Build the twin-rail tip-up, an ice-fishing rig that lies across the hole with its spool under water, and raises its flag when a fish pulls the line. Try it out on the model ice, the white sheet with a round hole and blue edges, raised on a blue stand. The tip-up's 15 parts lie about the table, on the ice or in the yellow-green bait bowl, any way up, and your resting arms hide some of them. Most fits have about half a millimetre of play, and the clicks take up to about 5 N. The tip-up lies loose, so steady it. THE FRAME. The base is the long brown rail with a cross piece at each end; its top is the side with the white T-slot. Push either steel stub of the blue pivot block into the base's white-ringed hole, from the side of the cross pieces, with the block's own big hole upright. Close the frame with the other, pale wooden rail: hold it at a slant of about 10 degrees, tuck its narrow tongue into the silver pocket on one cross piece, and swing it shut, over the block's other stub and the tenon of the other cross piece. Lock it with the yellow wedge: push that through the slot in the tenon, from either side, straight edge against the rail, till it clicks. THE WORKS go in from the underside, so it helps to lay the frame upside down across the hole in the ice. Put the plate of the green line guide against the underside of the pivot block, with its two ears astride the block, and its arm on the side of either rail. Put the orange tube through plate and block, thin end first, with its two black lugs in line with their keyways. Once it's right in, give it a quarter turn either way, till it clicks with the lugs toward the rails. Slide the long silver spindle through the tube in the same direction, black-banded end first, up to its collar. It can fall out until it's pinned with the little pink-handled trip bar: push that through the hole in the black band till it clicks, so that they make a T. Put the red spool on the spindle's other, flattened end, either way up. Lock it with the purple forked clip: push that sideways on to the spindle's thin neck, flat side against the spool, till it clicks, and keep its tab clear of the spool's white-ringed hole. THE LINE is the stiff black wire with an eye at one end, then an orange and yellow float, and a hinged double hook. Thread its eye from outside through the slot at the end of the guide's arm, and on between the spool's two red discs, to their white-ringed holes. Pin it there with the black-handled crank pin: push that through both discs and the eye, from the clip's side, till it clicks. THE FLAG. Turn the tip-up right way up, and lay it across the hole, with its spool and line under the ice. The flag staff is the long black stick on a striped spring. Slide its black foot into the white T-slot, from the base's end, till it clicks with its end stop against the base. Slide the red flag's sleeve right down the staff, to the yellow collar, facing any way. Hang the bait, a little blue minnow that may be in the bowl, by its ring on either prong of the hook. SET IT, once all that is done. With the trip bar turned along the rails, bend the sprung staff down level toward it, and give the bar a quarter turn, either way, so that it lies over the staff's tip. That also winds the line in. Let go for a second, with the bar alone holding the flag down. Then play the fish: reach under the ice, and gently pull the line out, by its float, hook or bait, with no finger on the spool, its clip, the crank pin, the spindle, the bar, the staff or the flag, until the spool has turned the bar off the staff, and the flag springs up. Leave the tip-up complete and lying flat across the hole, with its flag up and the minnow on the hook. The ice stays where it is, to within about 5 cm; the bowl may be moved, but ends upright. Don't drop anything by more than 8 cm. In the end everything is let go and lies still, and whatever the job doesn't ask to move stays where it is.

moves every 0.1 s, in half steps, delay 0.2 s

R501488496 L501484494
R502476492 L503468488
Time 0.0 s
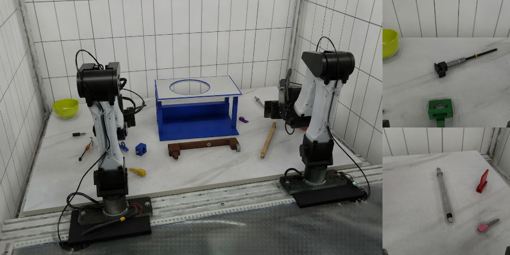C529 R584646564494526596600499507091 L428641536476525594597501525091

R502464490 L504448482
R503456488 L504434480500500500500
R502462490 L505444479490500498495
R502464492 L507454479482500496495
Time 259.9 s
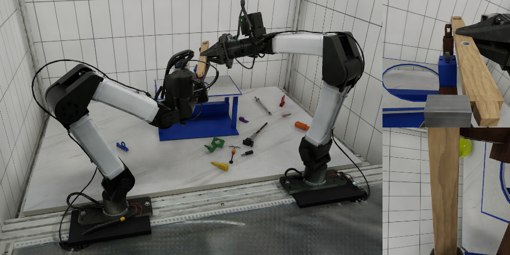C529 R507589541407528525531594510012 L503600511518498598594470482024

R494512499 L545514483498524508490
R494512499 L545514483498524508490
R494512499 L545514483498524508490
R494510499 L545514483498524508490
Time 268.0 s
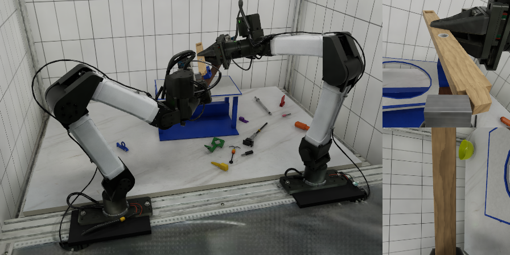C529 R505589540408527527530595510012 L507600509527498596592470474024

R503514503 L509514498498504508490
R503514503 L509514498498504508490
R503514503 L507514497498502508490
R503514503 L506514499498502508490
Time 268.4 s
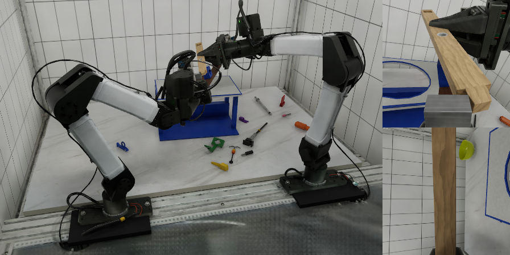C529 R505589540407526527530595510012 L507600509528498596592470473024

R503516503 L506514499498502508490
R512514501497508497490 L506514499498502508490
R521514499497510497490 L506514499498502508490
R528514496497514497490 L506514499498502508490
R530512494497514495490 L506512499498502508490
R528510494497512495490 L504512501498502508490
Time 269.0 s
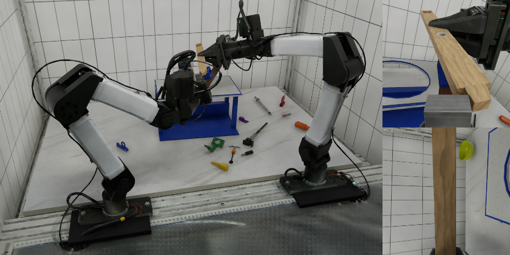C529 R506589540408526529530595508012 L508601509528499596592471472024

R526510494495512497490 L502512502499500506490
R528512494495512497490 L500512502499498506490
R530512492495512497490 L497512503499496506490
R524510493495508497490 L495510503499496506490
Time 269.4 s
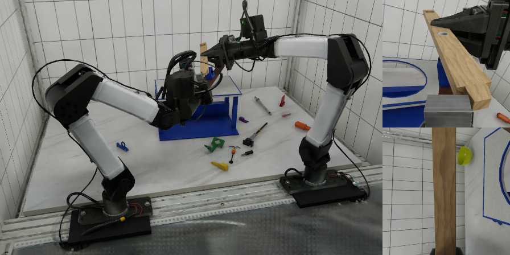C529 R508589540409526533530595507012 L509601509531499595591471470024

R518510494495506497490 L493510505499496506490
R515512495495504495490 L491510504499494504490
R513514495495504495490 L490508506499494504490
R513514495495504495490 L490510506499494504490
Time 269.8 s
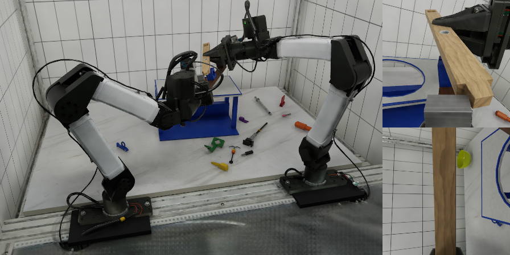C529 R510589540410526535530595507012 L510601508532499595591472469024

R513514495495504495490 L490510506499494504490
R513514495495504495490 L490508506499494504490
R513514497495504495490 L490510506499494504490
R513512497495502495490 L490508506497494503490
R509512496 L488508506497492503490
R507512497 L488508506497492503490
R507508497 L487506505499492504490
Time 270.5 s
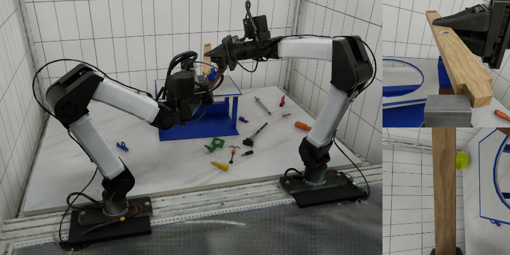C529 R511589539411527536531595506012 L510601508533499595591472469024

R505508497 L486506507500492502490
R505506497 L486506507500492502490
R505506497 L487506505500492502490
R505506497 L487506505500492502490
R505506497 L486506507500492502490
R505506497 L486506507500492502490
R505506497 L486506507500492502490
R505506497 L486506507500492502490
R504506499 L486506507500490502490
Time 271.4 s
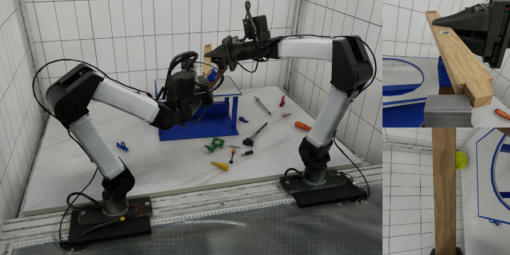C529 R511590539411528537532595505012 L510602508533500594591473468024

R502504498 L486504507500490502490
L484504507500490502490
L485502505500490500490
L484502507500490500490
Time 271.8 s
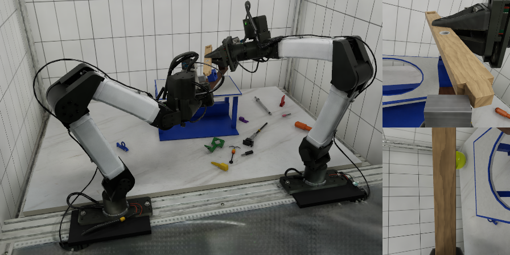C529 R511590539412529537532595504012 L510602508533500594591473468024

L484502507500490500490
L484502507500490500490
L485502505500490500490
L485502505500490500490
L485502505498492500490
L485500505498492500490
L485500505498492498490
L484498507500490498490
L484496507501490496490
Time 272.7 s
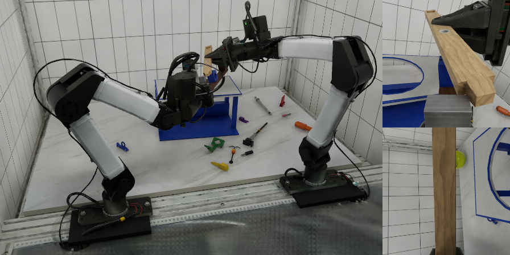C529 R511591539411529536532595503012 L511603508533501594591475468024

L484496507501490496490
L482494506501490496490
L482492506501490496490
R502504502498502502490 L482492506501490496490
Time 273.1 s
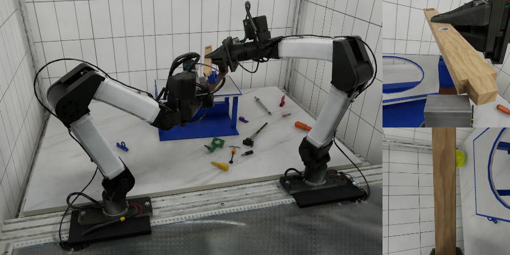C529 R511591539411529536532595504012 L511603508533502594591475468024

R503508503495504503490 L482492506501490496490
R505512503491504504490 L482492506501490494490
R505510505488504506490 L482492506501490494490
R503510507488504506490 L482490506501490494490
R501510504488504508490 L482490506501490494490
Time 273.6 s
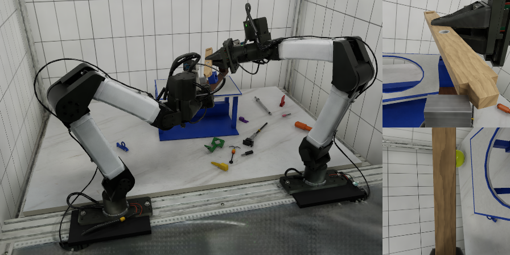C529 R512592539411530536532595500012 L511603508534502594592476468024

R503510505488504508490 L482490506501490494490
R503510505488504508490 L482490506501490494490
R503508505488504508490 L482490506501490494490
R503506507488506508490 L485490505501492494490
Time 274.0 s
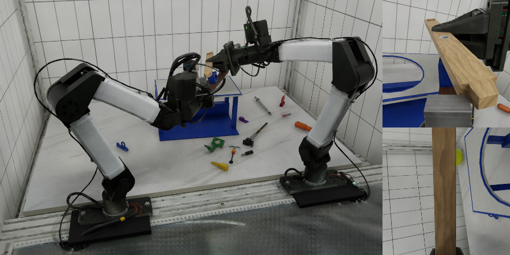C529 R512595539411530535530595493012 L511603508533502594592476468024

R503504507488506508490 L487490503501494494490
R505502507490506508490 L489490502501496494490
R503502505492504506490 L492490500501496494490
R503500505495502505490 L492490500501496494490
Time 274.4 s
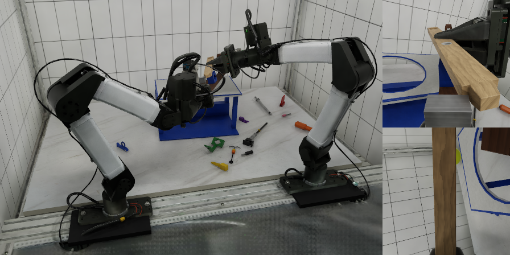C529 R513597539411530535528595487012 L510603508532502595592476469024

R501500504 L492490500501496494490
R501500506 L491490502501496494490
R501500506 L492490500501496494490
R501500506 L494490501501498494490
